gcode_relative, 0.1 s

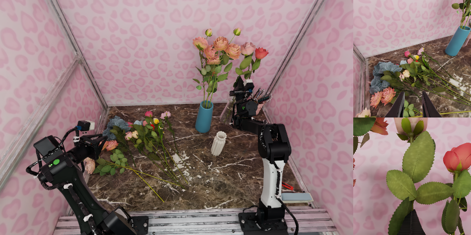R 605 -275 331, 83 4 56, 5 -100 -1, 1. L 274 371 309, 84 -39 -38, -42 -91 1, 25. Camera -96 71 876, 63 -1 -77, -3 -100 -1

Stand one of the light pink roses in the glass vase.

T1 G91 G1 X0.2 Y0.2 Z-2.5 A0.0 B0.1 C0.0 S0.0
T2 G91 G1 X0.0 Y0.0 Z0.0 A0.0 B0.0 C0.0 S24.9
